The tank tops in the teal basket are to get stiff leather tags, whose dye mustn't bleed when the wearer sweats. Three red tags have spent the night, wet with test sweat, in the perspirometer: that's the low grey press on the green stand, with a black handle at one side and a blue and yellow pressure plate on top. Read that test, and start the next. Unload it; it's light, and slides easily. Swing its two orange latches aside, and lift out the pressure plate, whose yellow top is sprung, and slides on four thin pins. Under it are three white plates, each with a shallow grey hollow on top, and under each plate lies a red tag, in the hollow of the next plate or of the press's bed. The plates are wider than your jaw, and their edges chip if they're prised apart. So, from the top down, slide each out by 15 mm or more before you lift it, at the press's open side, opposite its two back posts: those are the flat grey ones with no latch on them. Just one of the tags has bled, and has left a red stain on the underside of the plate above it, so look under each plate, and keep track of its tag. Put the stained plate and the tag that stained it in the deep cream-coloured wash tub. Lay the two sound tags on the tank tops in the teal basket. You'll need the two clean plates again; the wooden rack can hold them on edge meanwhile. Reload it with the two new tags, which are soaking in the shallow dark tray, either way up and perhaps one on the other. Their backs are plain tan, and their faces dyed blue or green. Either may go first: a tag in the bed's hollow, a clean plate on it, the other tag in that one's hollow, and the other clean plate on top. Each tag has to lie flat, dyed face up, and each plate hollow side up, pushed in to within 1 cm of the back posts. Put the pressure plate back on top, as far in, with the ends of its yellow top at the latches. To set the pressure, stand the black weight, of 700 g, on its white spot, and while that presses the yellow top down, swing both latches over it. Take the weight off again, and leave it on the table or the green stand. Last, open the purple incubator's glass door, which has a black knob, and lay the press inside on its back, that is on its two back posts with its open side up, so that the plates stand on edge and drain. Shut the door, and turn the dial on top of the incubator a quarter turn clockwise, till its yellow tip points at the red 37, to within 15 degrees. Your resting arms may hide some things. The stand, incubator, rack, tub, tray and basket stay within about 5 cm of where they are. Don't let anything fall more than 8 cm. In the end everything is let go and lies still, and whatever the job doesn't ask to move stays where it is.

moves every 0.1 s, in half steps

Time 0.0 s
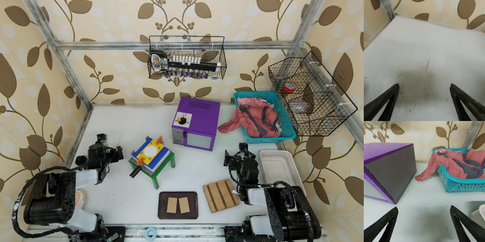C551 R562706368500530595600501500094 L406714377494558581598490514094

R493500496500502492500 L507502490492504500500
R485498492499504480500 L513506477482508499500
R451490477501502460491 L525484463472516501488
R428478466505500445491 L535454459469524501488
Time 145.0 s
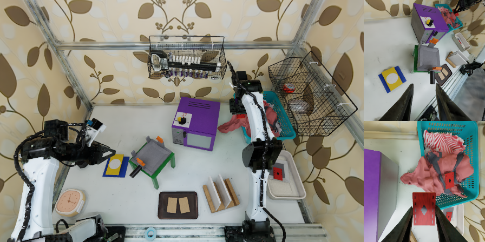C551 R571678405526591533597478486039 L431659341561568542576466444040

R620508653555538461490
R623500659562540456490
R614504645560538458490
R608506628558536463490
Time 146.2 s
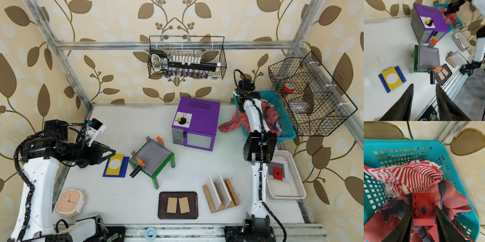C551 R597696430556572542582459460039 L431659341561568542576466444040

R511478524517502499490
R511476524518502501490
R511476524518502501490
R509478522516502501490
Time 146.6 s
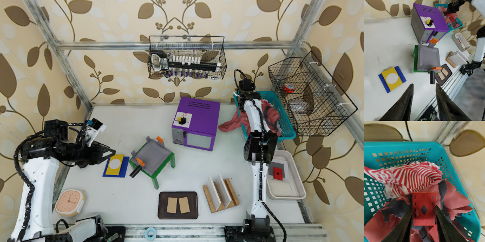C551 R598696431557571543582460458039 L431659341561568542576466445040

R505478518513502501490
R501480514513500501490
R498482514510500501490
R495488509507500501490
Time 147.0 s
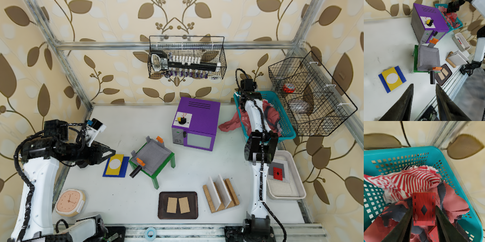C551 R600695432557569545581461456039 L431659341561568542576466445040

R493486505
R494490503
R497492500
R497492500
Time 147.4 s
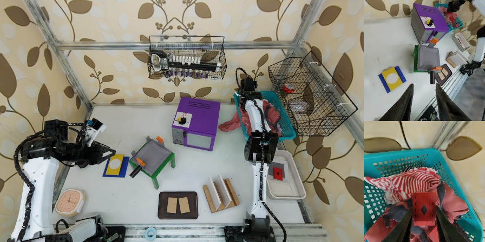C551 R600694433557568546581462456039 L431659341561568542576466445040

R499496499
R499496499
R501496499
R501496499
R499496499
R499496499
R501496499
R501496499
R501496499
R499496499
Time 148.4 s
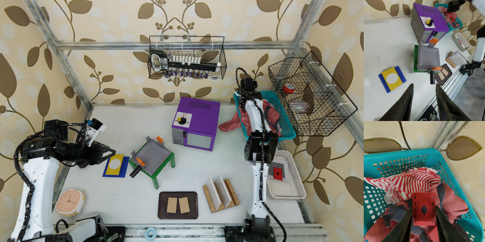C551 R600694433557568546581463455039 L431659341561568542576466445040

R499496499500500500524
R499496499500500500524
R501498499500500500517
hold
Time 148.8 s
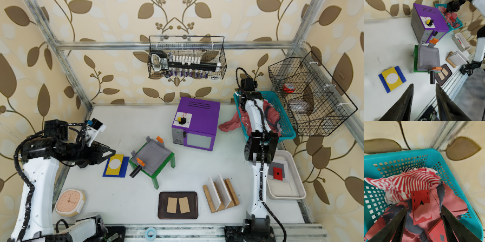C551 R600694433557568546581463455062 L431659341561568542576466445040

hold
hold
R488498489494500500500
R481490480489500500500
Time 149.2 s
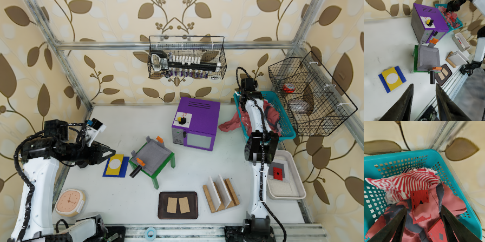C551 R600693432557568546581463455062 L431659341561568542576466445040

R450470460483492504500
R420452448478484507500
R388466421464466513500
R371470404457450517500
